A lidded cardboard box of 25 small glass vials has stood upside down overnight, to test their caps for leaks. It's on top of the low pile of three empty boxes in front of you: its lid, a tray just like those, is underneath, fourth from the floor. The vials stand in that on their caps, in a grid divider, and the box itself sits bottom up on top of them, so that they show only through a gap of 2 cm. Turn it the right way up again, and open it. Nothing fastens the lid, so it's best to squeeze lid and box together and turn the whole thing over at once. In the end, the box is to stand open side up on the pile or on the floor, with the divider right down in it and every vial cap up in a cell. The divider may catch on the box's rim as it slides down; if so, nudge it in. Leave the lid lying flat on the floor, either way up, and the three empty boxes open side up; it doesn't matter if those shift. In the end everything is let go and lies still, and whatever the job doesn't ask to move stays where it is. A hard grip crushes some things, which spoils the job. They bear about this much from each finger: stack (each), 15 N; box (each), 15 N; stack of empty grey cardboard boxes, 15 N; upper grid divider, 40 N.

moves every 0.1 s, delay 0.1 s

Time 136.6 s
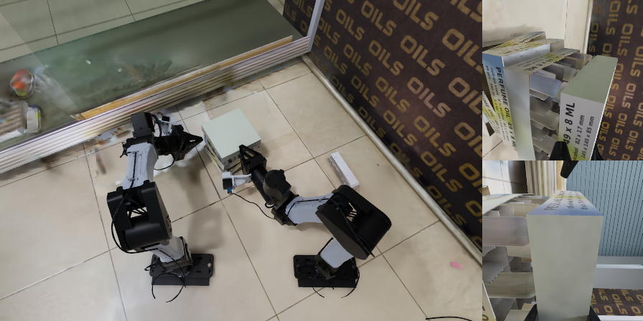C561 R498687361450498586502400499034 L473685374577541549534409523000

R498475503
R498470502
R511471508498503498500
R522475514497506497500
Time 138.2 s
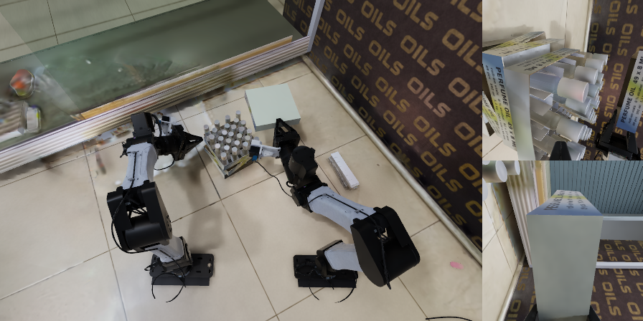C561 R530672378480497598502400497034 L473685374577541549534409523000

R525512515496507499500
R526519517494507499500
R531523519493509499500
R526532516491507499500
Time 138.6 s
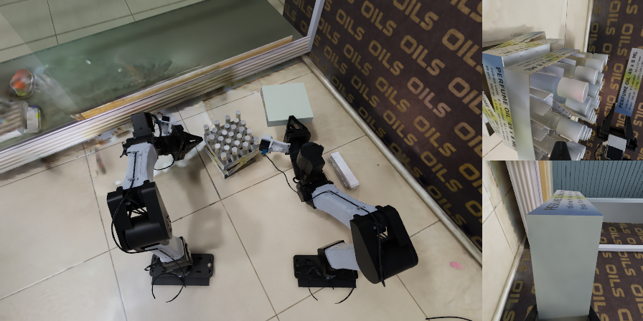C561 R540674382490499599501400499034 L473685374577541549534409523000

R517539511490505500500
R512540508490503500500
R511545505488502500500
R511548503488502500500
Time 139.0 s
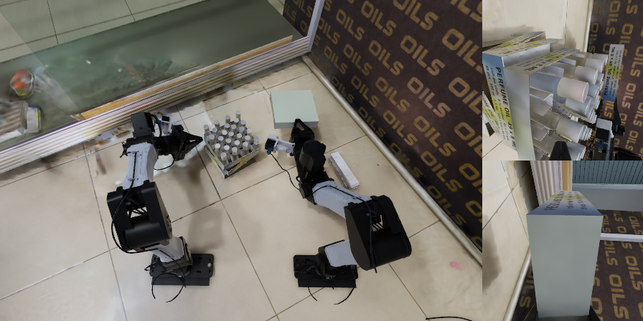C561 R546684385496508600500400508034 L473685374577541549534409523000

R509544502489502500500
R508548501488502500500
R508546501489502500500
R509544501489502501500
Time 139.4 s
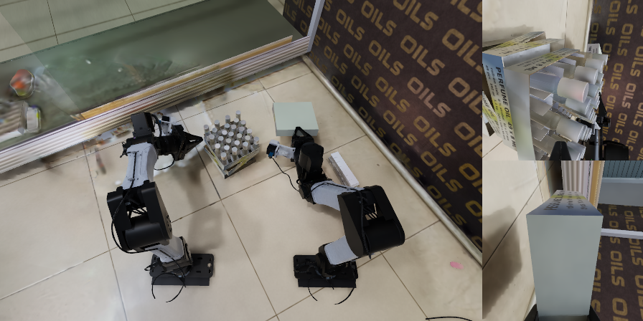C561 R549696386499519598499402519034 L473685374577541549534409523000

R507532501492501501500
R505527500494500501500
R503524500496500501500
R503527499495500501500
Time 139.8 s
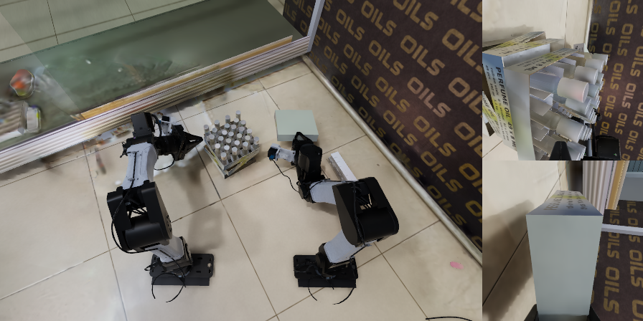C561 R551705386501525597500403525034 L473685374577541549534409523000

R503526499495500501500
R503520499497500501500
R502517500
R502517499
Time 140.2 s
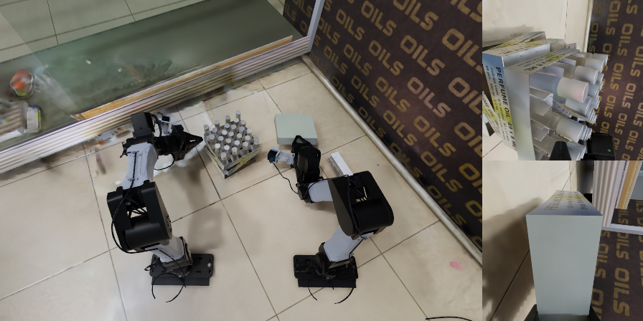C561 R551710386502528596500404528034 L473685374577541549534409523000

R502518499
R502518499
R502517499
R502514499
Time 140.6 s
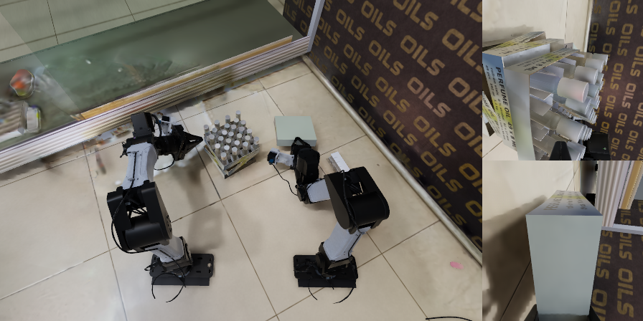C561 R551713386502528596500404528034 L473685374577541549534409523000

R502510499
R502509499
R502510499497499501500
R501510498497499501500
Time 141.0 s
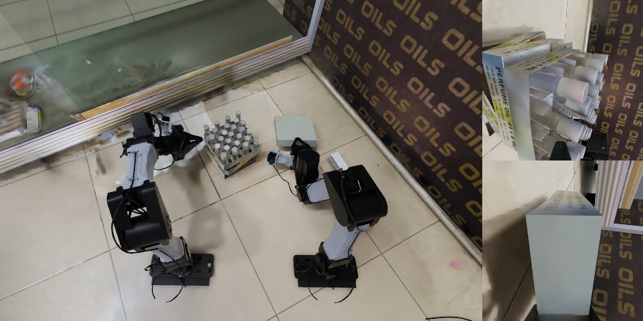C561 R551713386502527596500404527034 L473685374577541549534409523000

R501510498497499501500
R499508498
R499504499
hold
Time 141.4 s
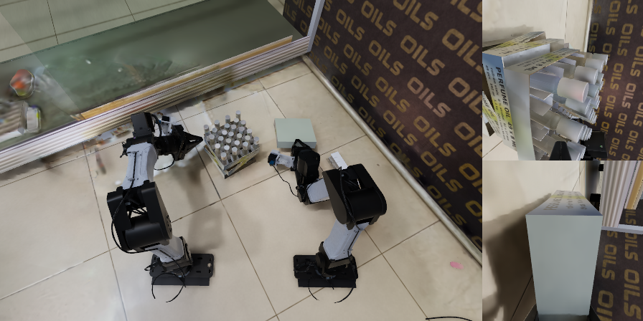C561 R552716386501529596501404529034 L473685374577541549534409523000

hold
hold
hold
R501504499499500499511 L506501505
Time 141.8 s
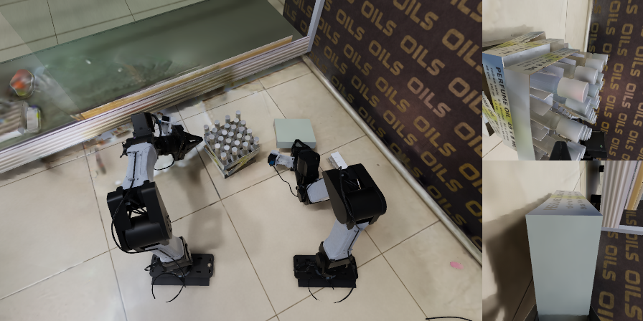C561 R552716386501530596501404530034 L473685374577541549534409523000

R501508499498500499511 L511502510
R501515497497500499507 L516503517
R500520496496500499500 L519506521
R500520493496500500500 L515512521
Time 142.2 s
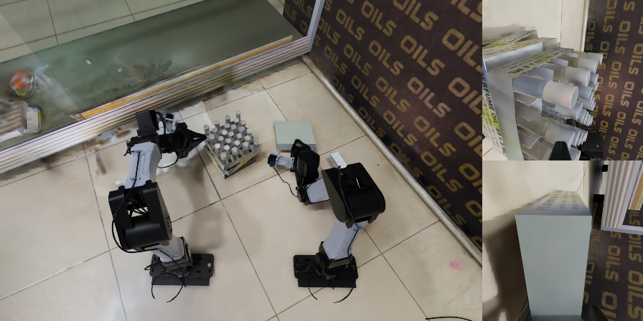C561 R552718385501532595501405532044 L477683376579539548533408521000

R500515492497500500500 L510518520498497501500
R500506484498500500500 L503522515497496501500
R499500477498500500500 L499525510497497501500
R499488473497500500500 L497527506497497501500
